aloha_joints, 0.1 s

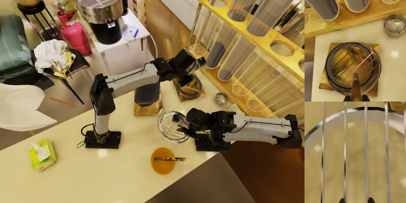R joints 79 39 26 -43 1 2, 43 -111 103, 13 55 -82, 97 -24 -1, 23. L joints -61 109 105 -39 -5 11, 268 -150 259, 43 -60 -68, -89 -41 -20, 13. Camera -192 38 858, 46 0 -89, 2 -100 1
[-1.068, 1.908, 1.829, -0.672, -0.081, 0.184, 0.14, 1.380, 0.674, 0.453, -0.750, 0.023, 0.040, 0.24]

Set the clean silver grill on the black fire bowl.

[-1.074, 1.896, 1.822, -0.695, -0.078, 0.180, 0.00, 1.380, 0.674, 0.453, -0.750, 0.023, 0.040, 0.00]
